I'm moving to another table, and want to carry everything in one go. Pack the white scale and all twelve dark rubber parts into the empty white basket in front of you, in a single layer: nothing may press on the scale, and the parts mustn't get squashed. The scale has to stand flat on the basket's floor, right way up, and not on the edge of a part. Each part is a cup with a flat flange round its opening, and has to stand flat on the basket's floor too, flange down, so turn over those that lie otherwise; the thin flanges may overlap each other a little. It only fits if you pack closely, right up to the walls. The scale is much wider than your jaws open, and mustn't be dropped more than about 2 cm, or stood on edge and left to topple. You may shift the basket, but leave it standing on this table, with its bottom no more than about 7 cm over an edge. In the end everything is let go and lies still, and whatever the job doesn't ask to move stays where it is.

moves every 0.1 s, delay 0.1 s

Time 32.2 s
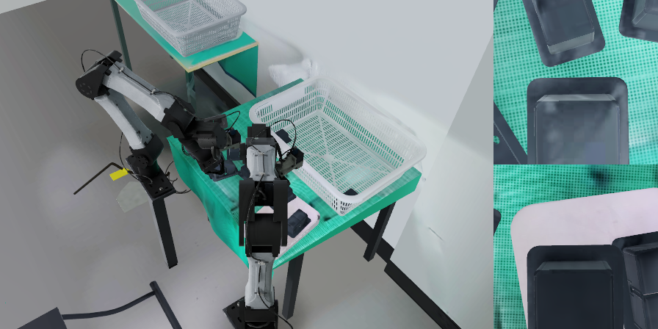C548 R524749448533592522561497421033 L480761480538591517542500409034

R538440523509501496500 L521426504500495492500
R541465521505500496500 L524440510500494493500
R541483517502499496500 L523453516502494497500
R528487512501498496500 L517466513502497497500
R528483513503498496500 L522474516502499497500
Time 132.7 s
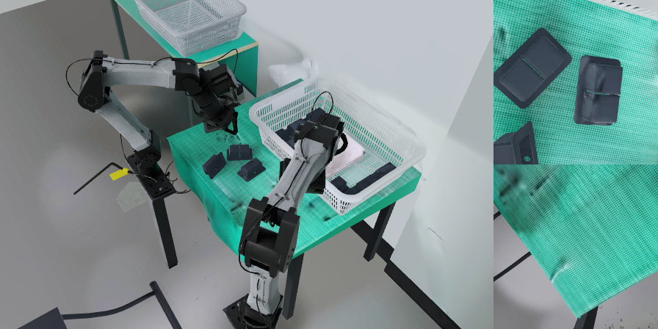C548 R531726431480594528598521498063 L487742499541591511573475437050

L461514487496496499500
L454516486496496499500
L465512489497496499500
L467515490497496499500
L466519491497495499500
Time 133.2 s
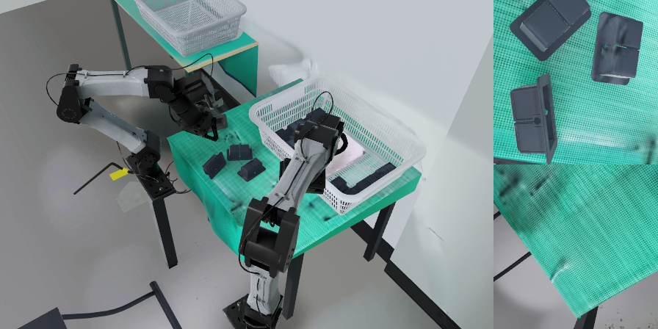C548 R531726431480594528598521498063 L473744493544589509574470440050

L463521492498495500500
L469518494498494499500
L480514498499495499500
L488519502500494501500
L492522503500495501500
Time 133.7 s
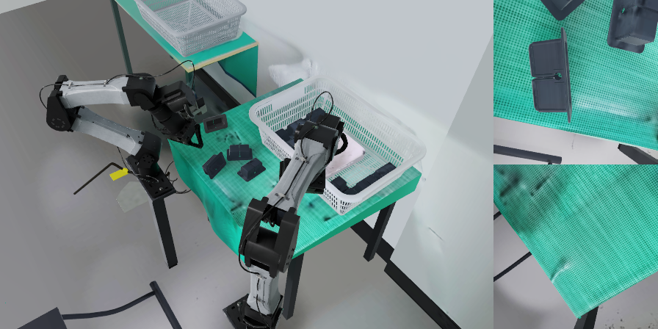C548 R531726431480594528598522498063 L462748489547588507575465443050

L494523503500496501500
L496519503500497499500
L497517503
L497517503
L497517502
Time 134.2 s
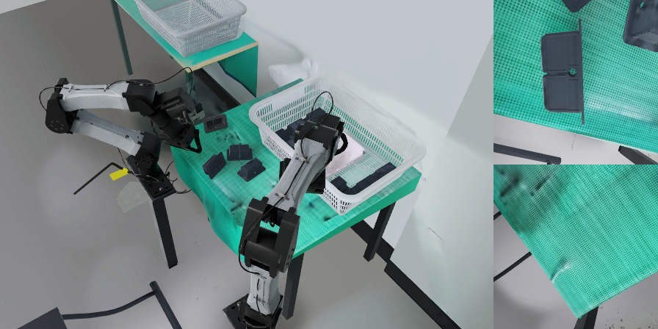C548 R531726431480594528598522498063 L461753489546588507576465446050

L497517502500498500500
L497514502
L498511502
L498509502
L498509502
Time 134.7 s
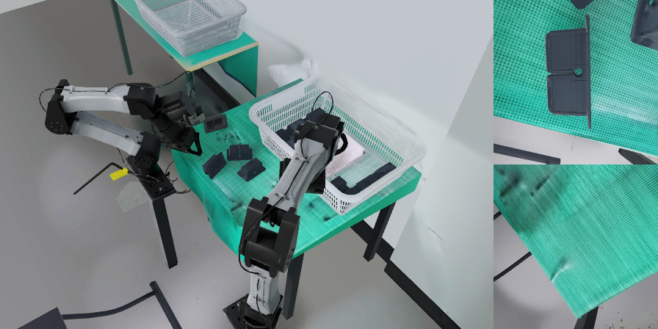C548 R531726431480594528598522498063 L461756489546589507577464447050

L497509502
L498508502
L498506502
L499503502
L499502502
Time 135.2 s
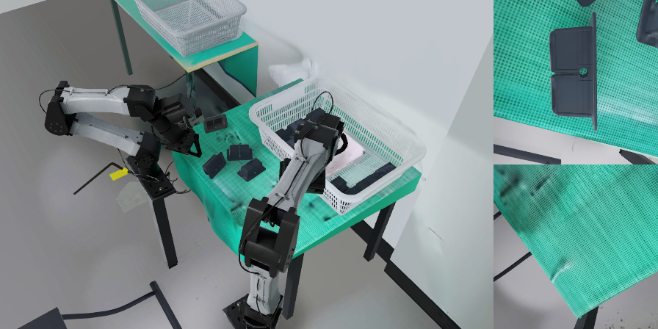C548 R531726431480594528598522498063 L460758489546589507577464447050

hold
hold
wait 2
L505510502
L510520503500499500500
L511529503
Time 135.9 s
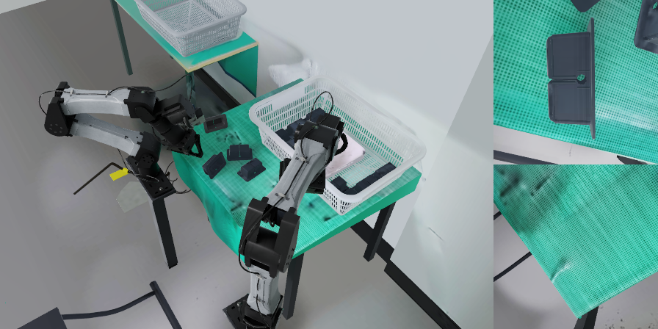C548 R531726431480594528598522498063 L462759490548587508577463448050

L510533503500500503500
L509532502500501504500
L508530501500501504500
L506524500499502504500
L503520500499502504500
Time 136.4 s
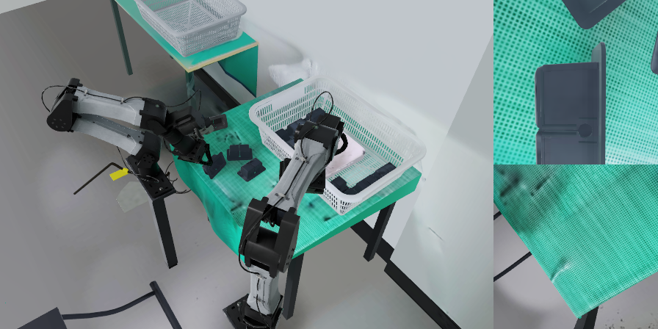C548 R531726431480594528598522498063 L469771492548587510578463449050

L503515500499502503500
L502514498499502502500
L500510498499502502495
L498506497498502503495
L499503497498502502491
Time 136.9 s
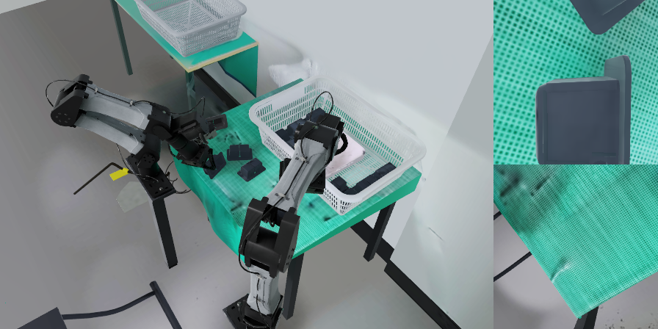C548 R531726431480594528598522498063 L470776492547587511578464449048

L500501497498502501491
L500500497499502501491
L500501497499502501491
L500500498499501501491
L499501498499501501492
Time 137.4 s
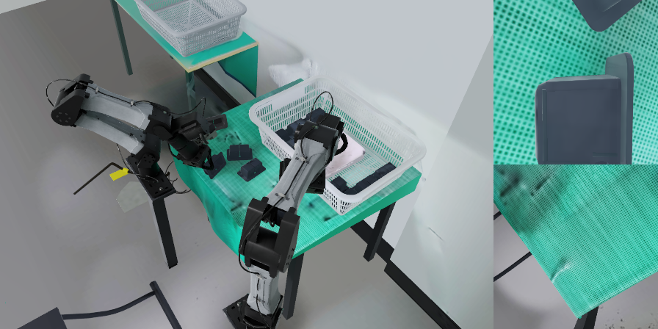C548 R531726431480594528598522498063 L470776492547588510578464449034

L499501499499501501495
L499501499500501501495
L503494499500501497506
L506488500500500493500
L508478500500500489500
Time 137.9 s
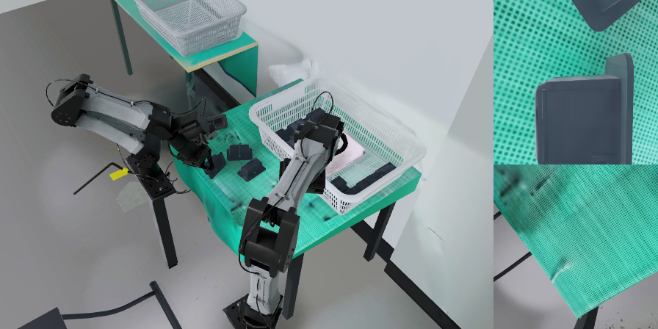C548 R531726431480594528598522498063 L470776492547588510578464448034

L509471501500500488500
L508461500503501490500
L510450498505503491500
L516452494511507489500
L521460492517510487500
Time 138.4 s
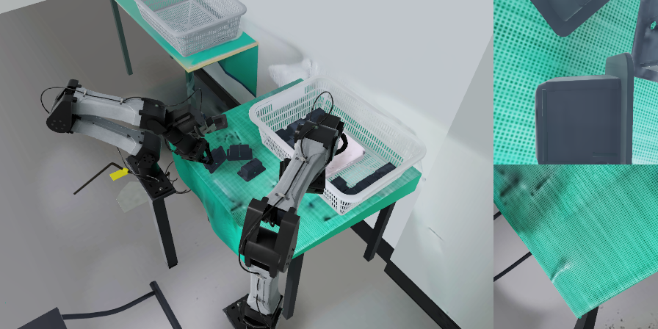C548 R531726431480594528598522498063 L471767490555583508572458445034

L521471492520510487500
L523472494522509486500
L524472495523509487500
L523472494523509487500
L524470494523509486500
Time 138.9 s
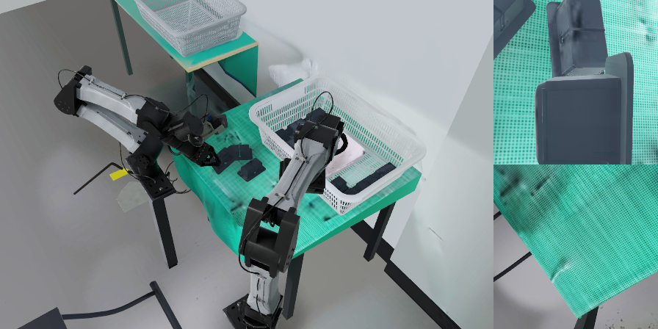C548 R531726431480594528598522498063 L478760483566574513553466422034

L524469493523510486500
L523469492524510486500
L522470491524511487500
L522470490524511487500
L521472490524511488500
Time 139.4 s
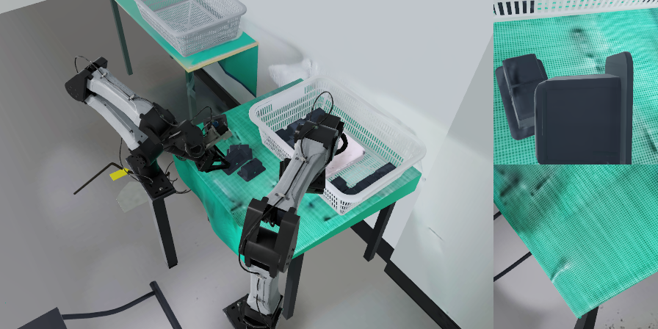C548 R531726431480594528598522498063 L487754477579560516533482407034

L520475489524512488500
L519478489524512489500
L517483488525512491500
L515490488527512493500
L515493488527513493500
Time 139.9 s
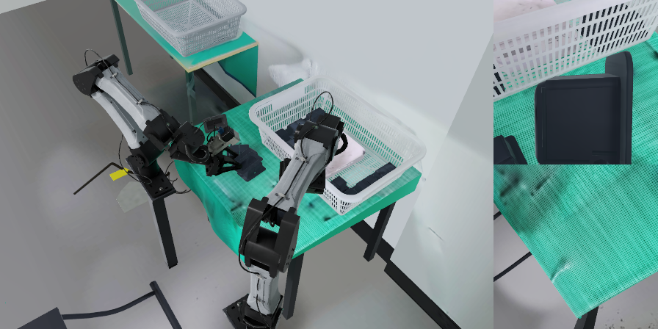C548 R531726431480594528598522498063 L497746470590542514514503401034

L514494487527513493500
L514496486527514494500
L514498484527514495500
L515499482526515495500
L516500480526516494500
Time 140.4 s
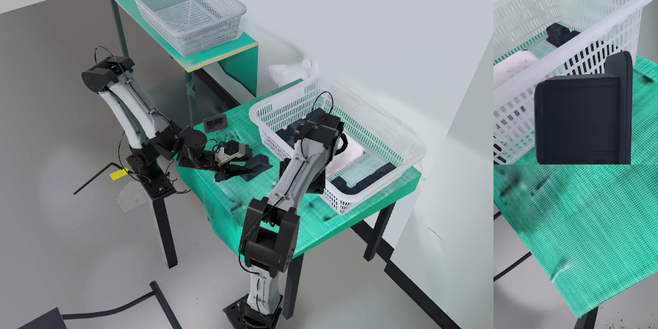C548 R531726431480594528598522498063 L505743464596527509500531405034

L516501480525516494500
L516503481526516495500
L516503480525516494500
L518500478524516493500
L519498477523516492500
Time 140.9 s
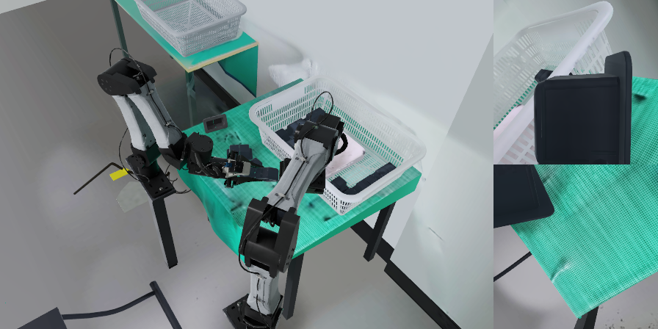C548 R531726431480594528598522498063 L513744457598518496486559420034

L521494475522517491500
L523488474521517490500
L521486474519516490500
L516486479514513491500
L514486481511511491500
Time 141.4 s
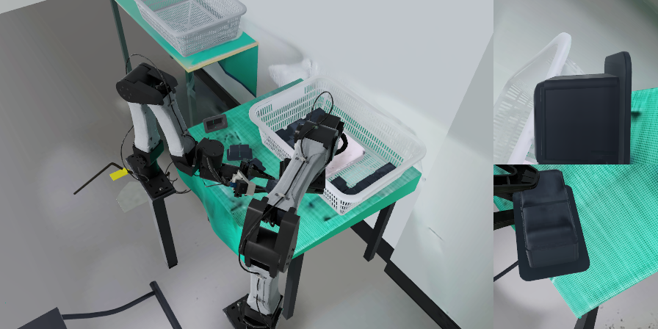C548 R531726431480594528598522498063 L520747450597515481477579444034

L513486484509510492500
L513486485508509493500
L511485487506508493500
L510486489504506494500
L509487490504506494500
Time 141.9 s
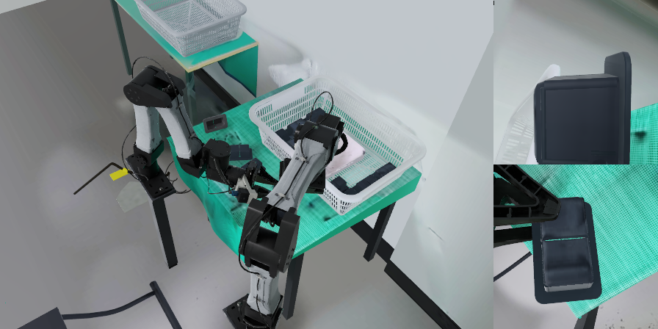C548 R531726431480594528598522498063 L524747445595514472475587458034

L510486490503505494500
L511486490503505493500
L509485492501504494500
L507486494500503495500
L505485495498502496500
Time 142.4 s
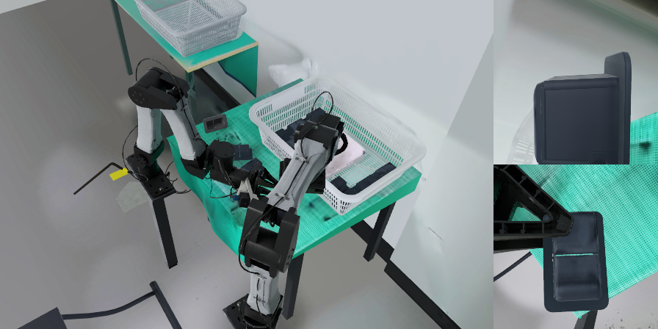C548 R531726431480594528598522498063 L526747443594513468475591466034

L505486496498501496500
L505486497497500496500
L505486497497500497500
L504489498497500497500
L502493499
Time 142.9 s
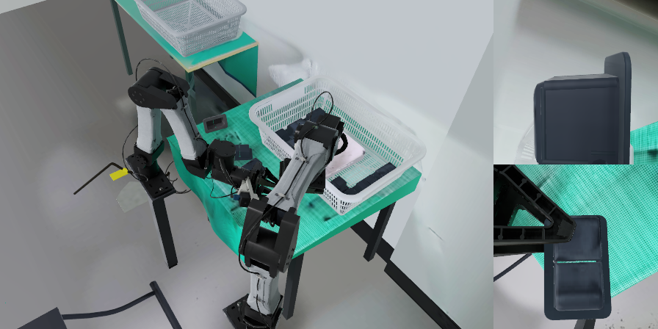C548 R531726431480594528598522498063 L527745442594511467477591466034

L500496499
L500498500
L500498500
hold
hold
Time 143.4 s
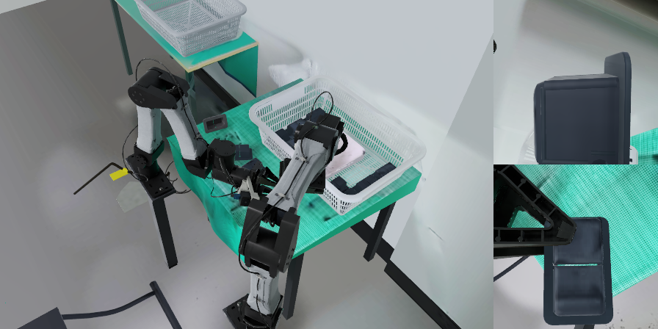C548 R531726431480594528598522498063 L527744442594509467478591465034

hold
hold
hold
R498509503
R497518506
R496525506
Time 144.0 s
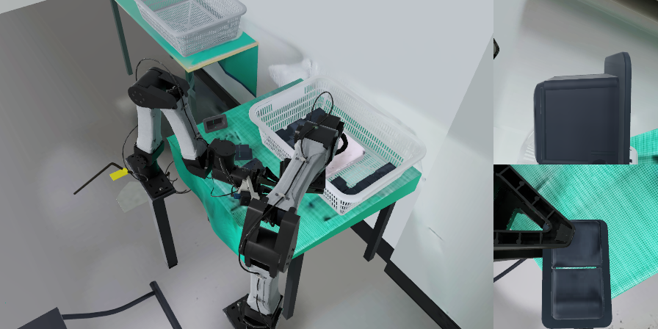C548 R531727432480594529598521498063 L527744442594509467478591464034

R494524504
R493521504
R494514502
R495512502499501500495
R495511502499501500495
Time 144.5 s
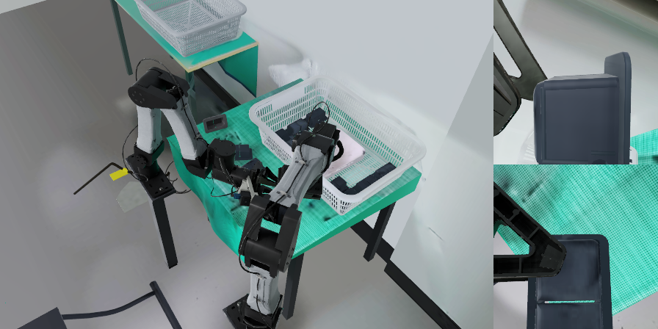C548 R530735434480594528598522498062 L527744442594509467478591464034

R495511502499501500491
R496509501499501500492
R496509501499501500495
R496510502
R496511502
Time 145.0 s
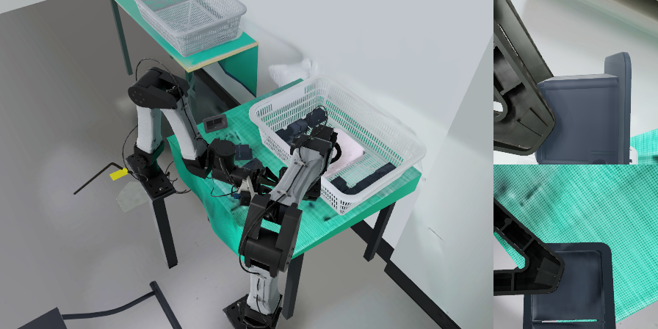C548 R529738435480594529598522497051 L527744442594509467478591464034

R496509501
R497507500499500500495
R497505500499500499495
R497504500499500499491
R497504500499500500491
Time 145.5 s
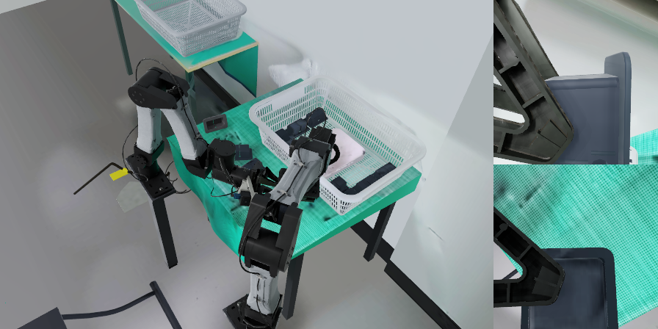C548 R529739435480593529597522498045 L527744442594509467478591464034

R498504500499500499491
R499503500499500499491
R500502500499500499491
R501502500499500500491
R501501499499500500495
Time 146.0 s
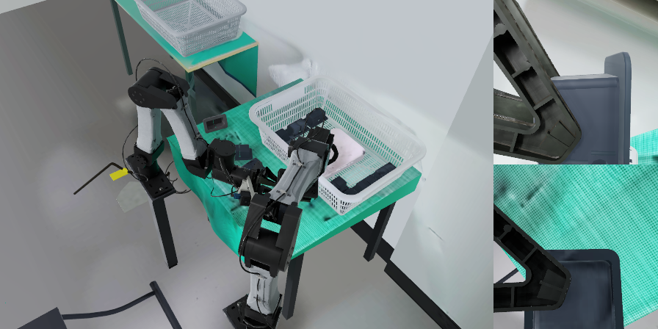C548 R528740435479594529598522498034 L527744442594509467478591464034

R500501500499500500495
R500501500499500500495
R500501500499500500506
hold
hold
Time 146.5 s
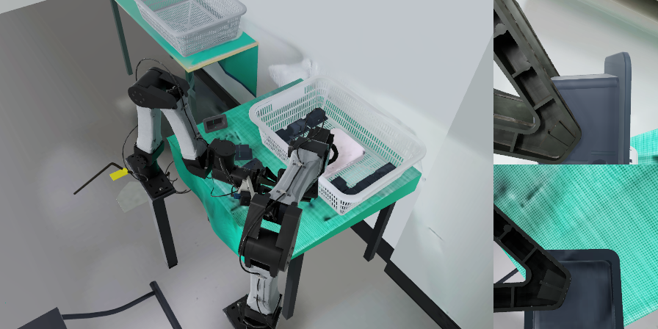C548 R528740435479594529598522498034 L527744442594509467478591464034

L500499500500500500516
L500499500500500500516
L500500500500500500509
R500496500
R501496500
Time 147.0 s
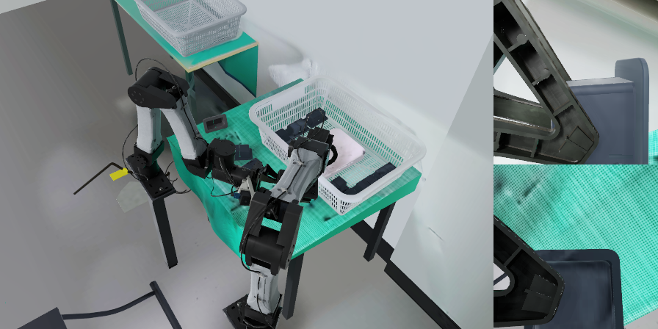C548 R528741435480594527598522497034 L527743442594509467478591464049

R500496500
R502488497 L489500504
R504479495 L477499508
R511474502504503498500 L467501515499498501500
R519473510505506496500 L464506518497496503500
R527474520507511494500 L473514519495491506500
R532477528506515494500 L480518517492489508500
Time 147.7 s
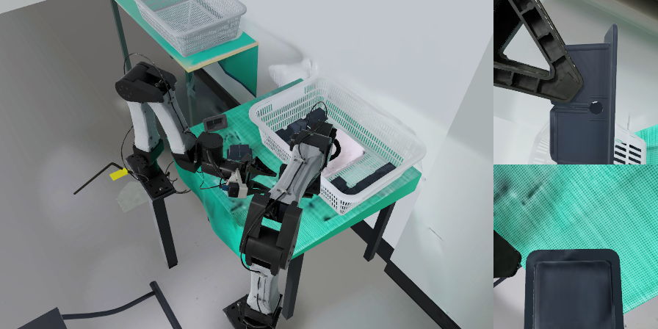C548 R530734436481594528598521495034 L519739446594505467482590461049

R532484529505516495500 L485519516490487508500
R535486530505518495500 L486519518489486508500
R536485530505519494500 L486519520488485508500
R535485529506519494500 L487518520489485508500
R537490530506520494500 L487518521488484508500
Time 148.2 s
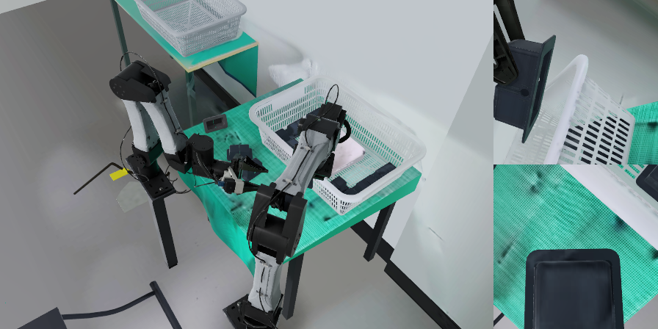C548 R541728447494593537596515478034 L515741450598506480484583447049

R538495531506521494500 L486519522488484508500
R535497527505519495500 L486522521490485509500
R535504525504519495500 L486522522490485509500
R536507526505520494500 L485521522489484509500
R534508524505519494500 L485520521490485508500
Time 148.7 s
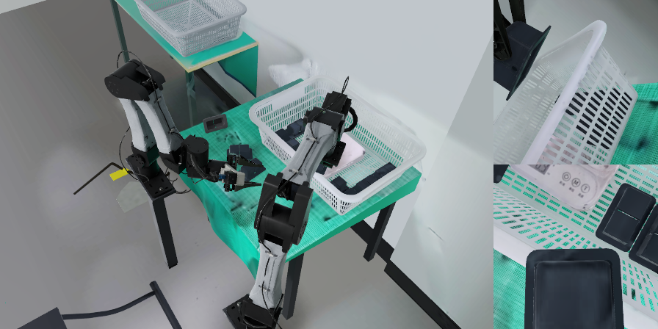C548 R552728459508590543590512459034 L512742456599510495489573433049

R533514522505519494500 L485519521489485507500
R533517523505519494500 L485520521489485507500
R532521521504519494500 L484520521489486507500
R531529519503520495500 L484519521489485507500
R531531520503520495500 L484518521489485506500
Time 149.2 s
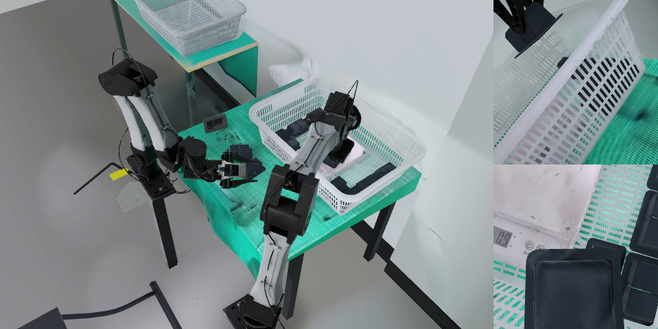C548 R563734470524585546580509441034 L508744461598516509497562421049

R528532517502519495500 L485517520489485505500
R527536515501518496500 L486515519489485505500
R527535516502517495500 L486514519488485505500
R528533515503516495500 L488509517487485503500
R528534510502512496500 L489505517485483501500
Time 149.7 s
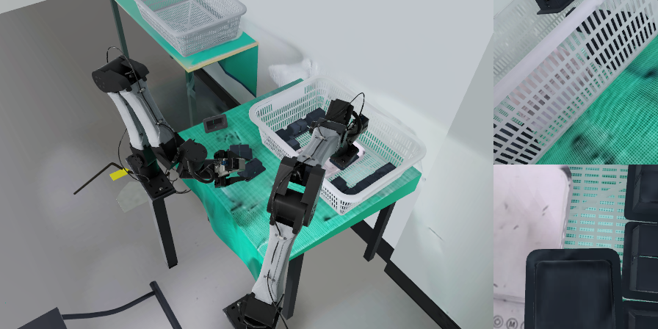C548 R574747478539581544566508426034 L503750468594527523505552415049

R529534506500508497500 L489504517484482501500
R523525501500505498500 L491503514487485500500
R518514498499503499500 L491502514485484499500
R513503497 L489505517484482501500
R510500499 L488506519482480502500
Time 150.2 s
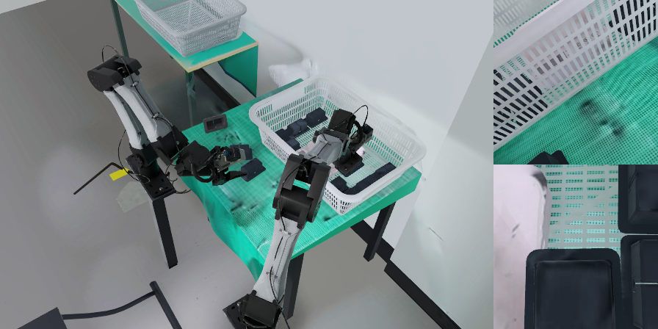C548 R579758481542581541561508421034 L499752473586537534519540410049

R508500500 L489504519480478500500
R508500500 L491506518480477499500
R508500500 L493509518480477499500
R508500500 L495513515480478500500
R507499500 L496518513482479502500
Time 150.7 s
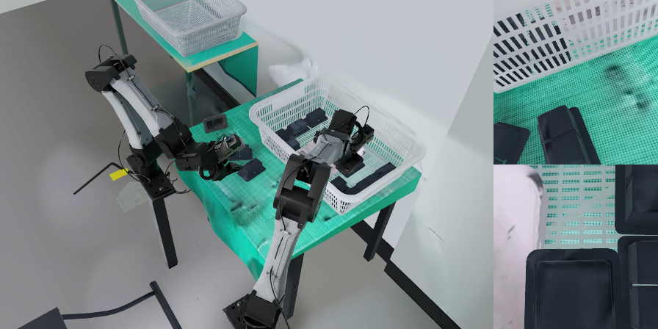C548 R580758481543581541561508421034 L495754480574550545540521411049

R505498501 L497517508487485502500
R502497502 L498517506489487503500
R501498501 L498517506491489504500
L498517506492489505500
L497516506494491505500
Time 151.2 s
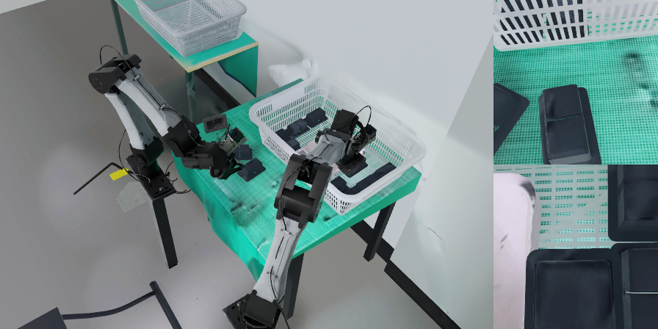C548 R581758481544580541560507420034 L495758482564560548556506417049

L497516505495491504500
L497516505495491505500
L497517505495491505500
L498513505497493504500
L496511504500496504500
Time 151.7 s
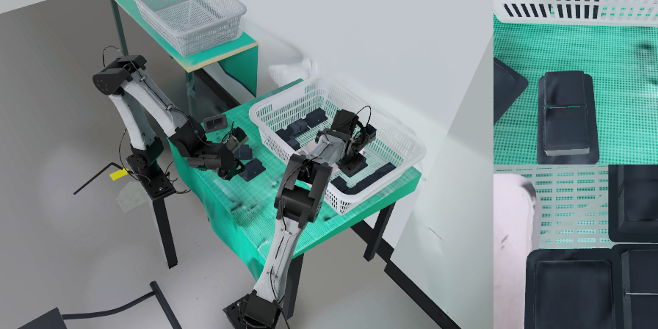C548 R581758481544580541560507421034 L495762483558566547564499423049

L496509504502498504500
L495508505503499504500
L495508505503499505500
L495508506504499505500
L496506504503499504500
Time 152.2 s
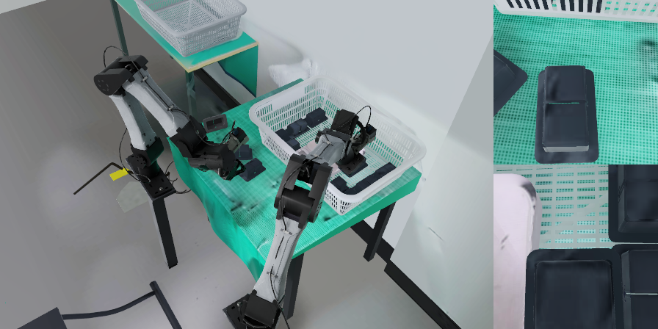C548 R581758481544580541560507421034 L495763483556568547565498424049

L498503503
L500500502
hold
hold
hold
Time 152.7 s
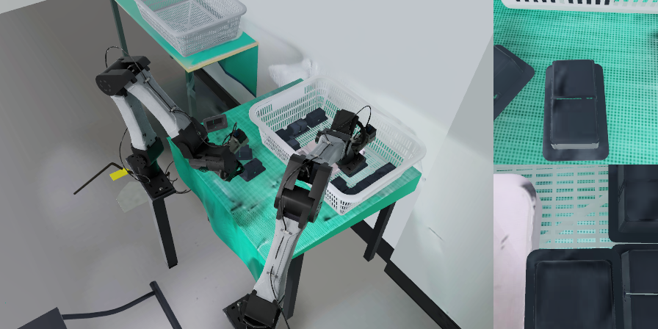C548 R581758481544580541560507421034 L494764484554569548566501425049

hold
R503510502 L506507507501499499505
R508520504499501502500 L512514513501499499505
R508528503497501503500 L515522517
R507532503497501503500 L510529519503502505500
R503523505 L506534518503504508500
R502514507 L505533515502505508500
